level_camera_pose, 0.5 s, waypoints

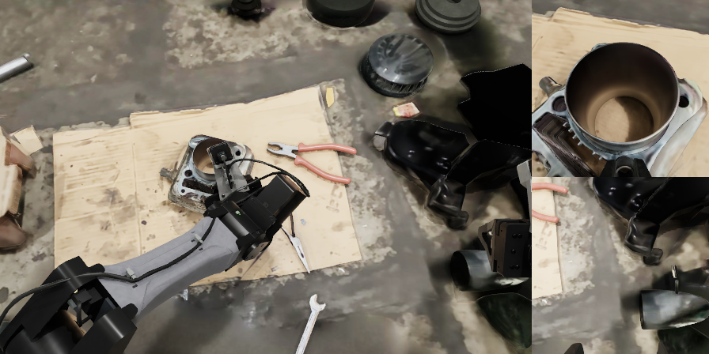R 331 555 161, -2 86 51, 100 2 1, 49. L -78 719 306, -33 60 73, 92 2 39, 12. Camera 821, 0 91 40, 100 0 0
R583639290498586551600502501049 L481680326467560573592502539012

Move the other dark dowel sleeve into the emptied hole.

R583639290498586552600502500050 L481683325469565570593504537000
